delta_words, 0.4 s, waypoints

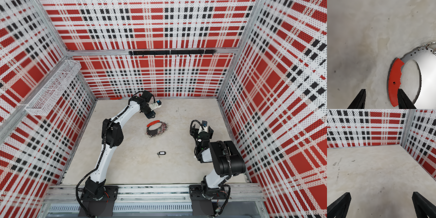R 255 793 496, 23 23 95, 97 -5 -22, 92. L -100 814 623, 29 92 27, 55 7 -83, 46. Camera 894, -1 77 64, 100 2 0

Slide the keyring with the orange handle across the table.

R right 0 L right 8 down 21 near 21 tipnear 5 cw 3 tipleft 1 close 1
